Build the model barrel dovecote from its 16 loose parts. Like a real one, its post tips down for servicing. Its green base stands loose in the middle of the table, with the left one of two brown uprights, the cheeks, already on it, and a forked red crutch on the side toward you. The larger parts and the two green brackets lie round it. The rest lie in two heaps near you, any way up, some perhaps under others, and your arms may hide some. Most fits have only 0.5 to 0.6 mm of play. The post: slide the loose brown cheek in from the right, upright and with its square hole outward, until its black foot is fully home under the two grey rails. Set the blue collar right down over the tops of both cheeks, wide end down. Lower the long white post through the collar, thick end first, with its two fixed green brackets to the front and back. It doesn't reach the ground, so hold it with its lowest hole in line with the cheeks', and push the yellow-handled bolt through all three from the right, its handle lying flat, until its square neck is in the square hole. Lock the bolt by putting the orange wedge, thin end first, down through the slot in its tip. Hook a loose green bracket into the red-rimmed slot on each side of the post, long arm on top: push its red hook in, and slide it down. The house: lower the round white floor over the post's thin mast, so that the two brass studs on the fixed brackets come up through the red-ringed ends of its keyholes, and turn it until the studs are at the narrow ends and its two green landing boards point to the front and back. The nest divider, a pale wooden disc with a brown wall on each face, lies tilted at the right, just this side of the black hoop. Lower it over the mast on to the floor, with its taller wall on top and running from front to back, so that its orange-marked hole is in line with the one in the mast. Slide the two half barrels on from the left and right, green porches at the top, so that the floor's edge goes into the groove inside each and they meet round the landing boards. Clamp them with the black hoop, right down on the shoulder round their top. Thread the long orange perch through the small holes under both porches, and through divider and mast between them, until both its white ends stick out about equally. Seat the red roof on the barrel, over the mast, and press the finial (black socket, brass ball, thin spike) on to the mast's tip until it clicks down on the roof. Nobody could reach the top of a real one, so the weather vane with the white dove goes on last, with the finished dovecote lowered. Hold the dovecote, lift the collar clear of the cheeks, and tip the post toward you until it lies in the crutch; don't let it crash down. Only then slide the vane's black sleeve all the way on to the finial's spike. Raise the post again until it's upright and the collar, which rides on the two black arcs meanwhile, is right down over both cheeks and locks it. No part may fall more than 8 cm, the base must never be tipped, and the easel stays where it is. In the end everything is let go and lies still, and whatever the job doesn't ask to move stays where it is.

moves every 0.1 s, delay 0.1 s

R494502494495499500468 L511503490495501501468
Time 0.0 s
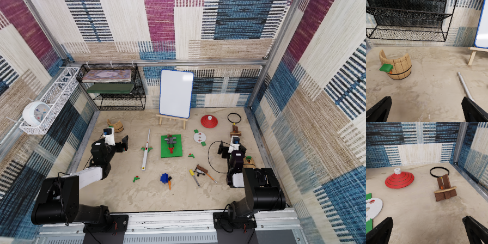C551 R567701373514524596599500485092 L407694380508530595600495494093

R488504487489497499468 L522507480489503502468
R484505482485496499484 L530508471485504504483
R482509480482496499500 L531513466482503504500
R483518479478497498500 L528521464479502505500
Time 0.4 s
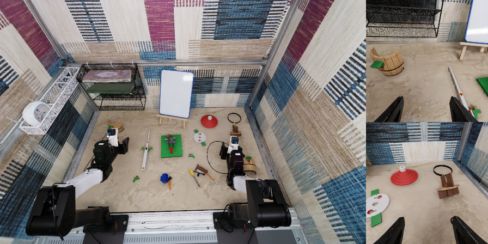C551 R564699370510529595599499489061 L415693375512536593599496489061

R484519478476497498500 L526524464477501506500
R485517477476497498500 L525521465478501506500
R486515475477498498500 L525514467479500506500
R486515474477498498500 L524511468481500506500
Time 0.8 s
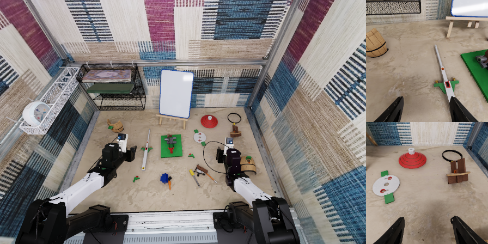C551 R557702365505546588600496496061 L426698364515554583599498483061

R486514473477499498500 L523510467481500506500
R487511474478499498500 L522511465481499506500
R488508474479499498500 L522510465481499506500
R488506474481499498500 L522510465481499506500
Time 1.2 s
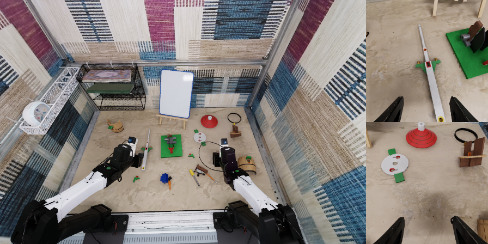C551 R551706358502564577600495502061 L438700355516568571598500478061

R487504475482499498500 L520512465480499506500
R487502476482498498500 L520514463479499507500
R493500483487500499500 L509511473485497506500
R493501482487500498500 L510509473486498506500
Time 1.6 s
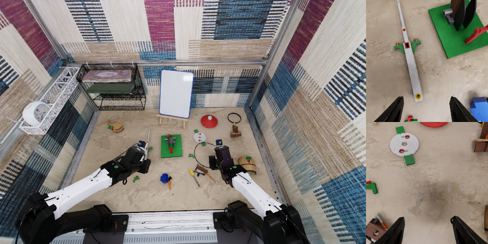C551 R545707352499575566600495508061 L448703344516580557596499473061

R490503480486499498500 L513508472485498506500
R485501479484497499500 L522507468483500506500
R491499485488499499500 L515505476487500505500
R490499483487499499500 L514506474486500505500
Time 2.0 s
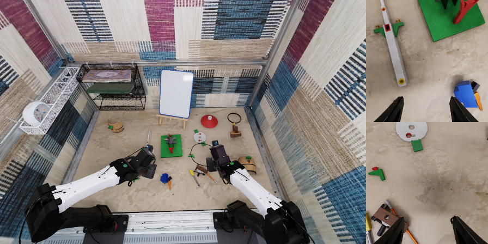C551 R541707348498583555599495512061 L455705337514588546596500471061

R487500480486498499500 L517507471484501506500
R482500478484497499500 L526507466482503506500
R488499483488498500500 L518505473486502504500
R490500483487499499500 L514505475487501504500
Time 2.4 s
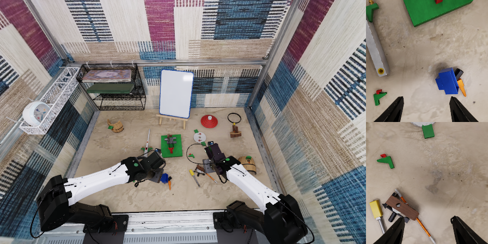C551 R536708343497589545599496516061 L464706329512593534595499467061

R490499483487499499500 L514505476488501505500
R487498484488497499500 L518504477488502505500
R489498484489498500500 L518504478489503505500
R493498486491499500500 L510503482491501504500
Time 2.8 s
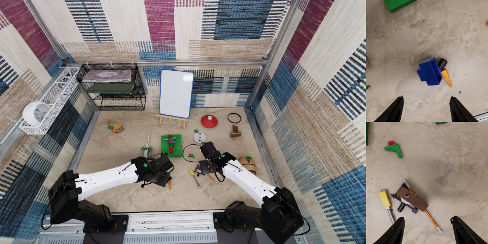C551 R533708340496594535598497520061 L471708324511596524594498465061

R492498487491499499500 L502502488493500504500
R491498488491498499500 L497501491495500504500
R491497488491498499500 L495501494496500503500
R493497488492499499500 L496501495497500503500
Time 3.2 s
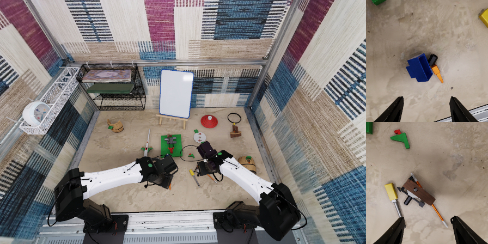C551 R530709337495596528597498522061 L474708321511597520593497464061

R493497488492499499500 L496501496497500503500
R493498489492499499500 L495501496498500503500
R493498489492499499500 L496500496498500503500
R496497491494499499500 L497500497
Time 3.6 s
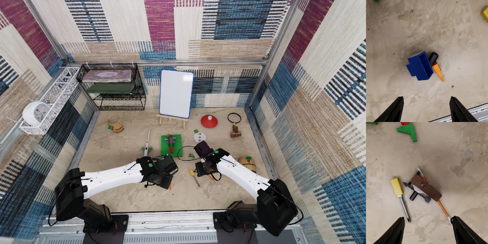C551 R527709335495597522597500524061 L473708321509598518593498464061

R498497493496500499500
R500496494497500499500
R500496495
R500496496
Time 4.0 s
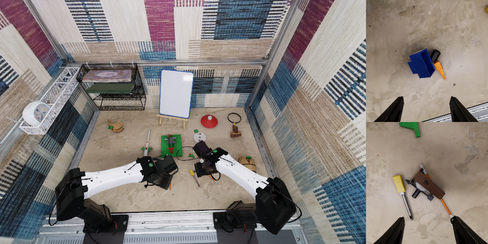C551 R527709334495598519597500525061 L472708320508598517593499464061

R500496496
R500497497
R501499497
hold
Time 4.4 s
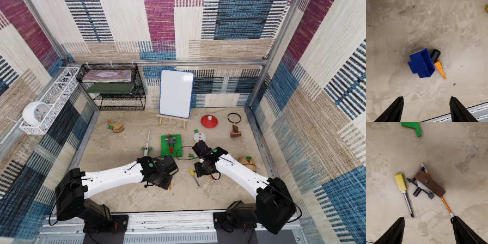C551 R526708334495598518597500525061 L472708320508598517593499464061

hold
hold
hold
hold
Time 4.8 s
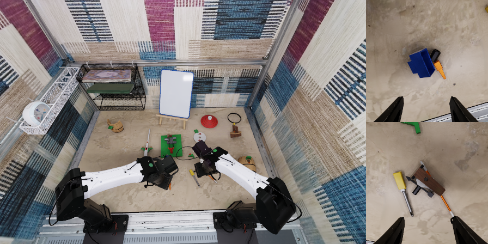C551 R527708333496598517597500525061 L472708320508598517593499464061

R500502503505495506474 L501501503501508498500
R502504505509490511474 L500503505502517497500
R504506505513486516486 L499504506502524497500
R504506507516484518500 L497505507502528497500
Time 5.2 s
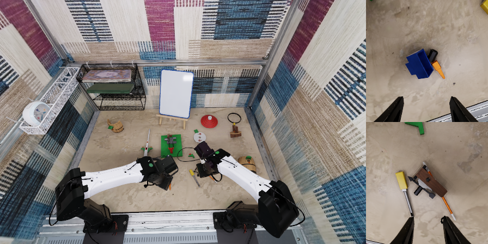C551 R527709333490597520596504528035 L473709320509598516590499457061

R499505510518481519500 L498502508503530495500
R496504511518480519500 L500500507503531494500
R496503511519479519500 L500500506503532494500
R495501511520478519500 L501500506503532493500
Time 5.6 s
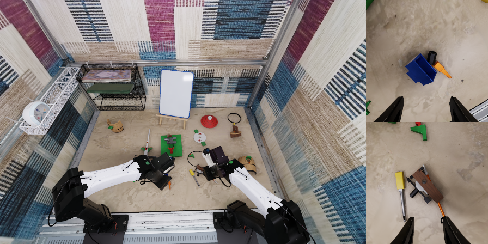C551 R531712333471591530590516540035 L471711323515598514576498435061

R495500510521478519500 L501501506504533493500
R494499509522477520500 L501501505504533493500
R495499508523477520500 L502500505504533493500
R495498507523477520500 L501500505504533493500
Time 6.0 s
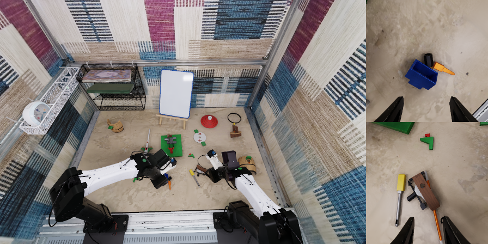C551 R533714335451579537581524554035 L471712325522597509554496416061

R494498506524476520500 L501501505503533493500
R494497505525476520500 L500503504503533493500
R494496503526476520500 L500504504503533493500
R495494501527477520500 L500506503502532494500
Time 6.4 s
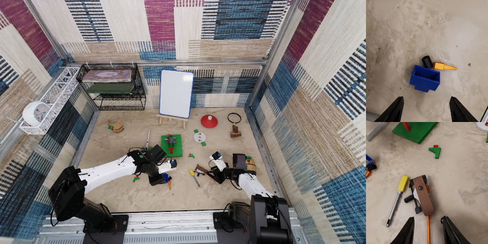C551 R535717337432563538566529569035 L470712328529596505528496404061

R495493500524481517500 L501505501501524495500
R496493500521484515500 L503503499501516496500
R498491502519487513500 L504499499501510496500
R499491503516491510500 L504498499500506496500
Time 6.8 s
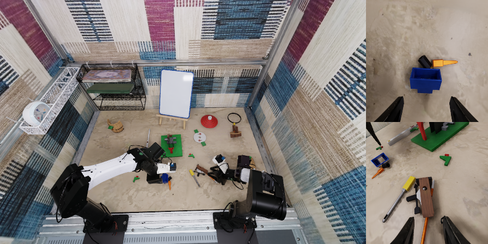C551 R535719338419546535551528582035 L470713328531595499507497400061

R498490500512494507500 L503498500500503496500
R496491497508496505500 L503499500500502497500
R497493497505498505500 L502499501
R498494497504499504500
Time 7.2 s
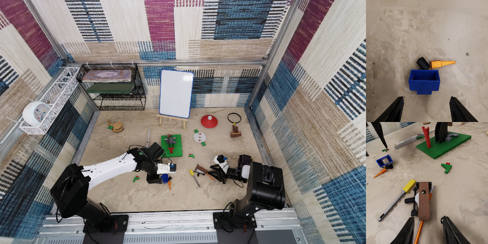C551 R535718339415540534545522587035 L471713328532595498504497400061

R498495497503499504500
R499497497502499503500
R499498497
R499500496
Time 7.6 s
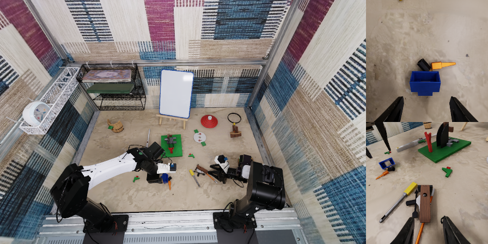C551 R535716339414536535544520588035 L471713328534594498503497400061

R499501496
R499502496
R500502497
R500502498
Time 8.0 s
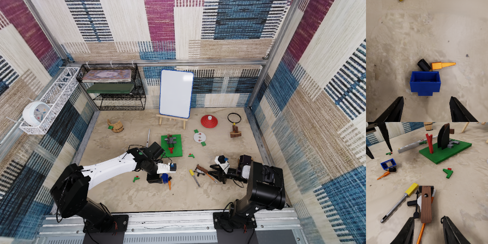C551 R535716339413535535543520588035 L471713328534594498503497400061

hold
hold
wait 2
R497502501 L502503500
R494503502 L503507501
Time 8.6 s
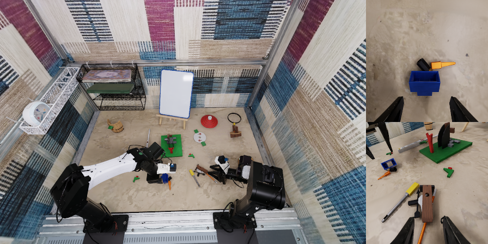C551 R535716338413535534543521588035 L471713328533594498503497400061

R492503504 L505511501501500499500
R491503507500501500500 L506513501
R492502509 L507516501
R493503510 L508517501
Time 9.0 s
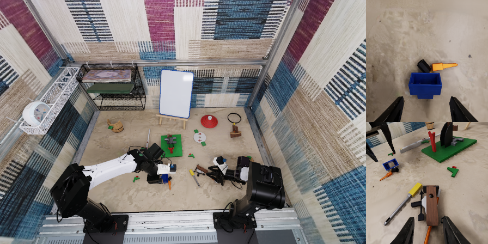C551 R532718337412535533542523588035 L471715329535594499503498400061

R493503511 L508519500
R493504512 L508519499
R493504512502502498500 L508517500
R493504513502502498500 L508515501
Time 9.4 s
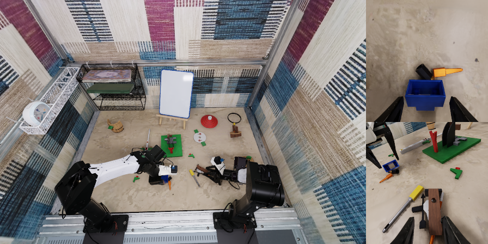C551 R529719338412534532542525587035 L473720329535594499504497400061

R493503513503502498500 L507512500
R493503514503502497500 L505511499
R494502513504502497500 L504509499
R494502513504503497500 L503507499
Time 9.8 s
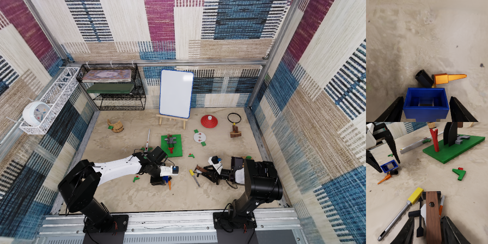C551 R526720339411534531541526588035 L474722329535593499504498400061

R496501512503503498500 L502506499
R497500511503503498500 L501506499
R499499512504503498500 L501506498500500502460
R500499510504502498500 L501506498500500502460
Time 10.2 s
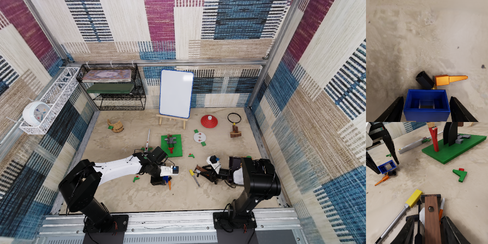C551 R525721340412534532542526587035 L474723329536593500504498400053

R500499508503502498500 L501505499500500502460
R501499508503502498500 L499505499500500502460
R501499508503502498500 L498505499499500502460
R501499506503501498500 L498501499
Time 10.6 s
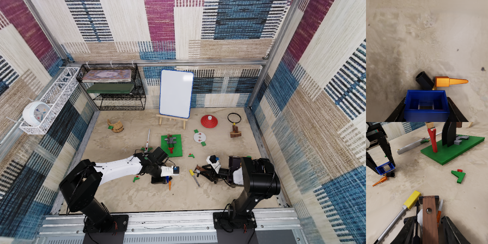C551 R525721341412534533542525587035 L475723329536593500504499400046

R500499504 L498496499
R500499503501500499466 L497492499
R500499502501500499466 L497487499
R500494502501500500483 L498483500
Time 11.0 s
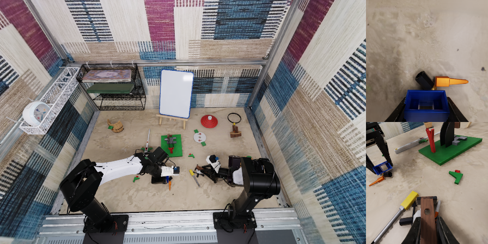C551 R525721341413535534543523587018 L475723329535594499504498400046

R500490502501500500483 L500478501
R500487502501500500483 L502479503
R500487501 L503481503502500497490
R500489500 L503483503502500497490
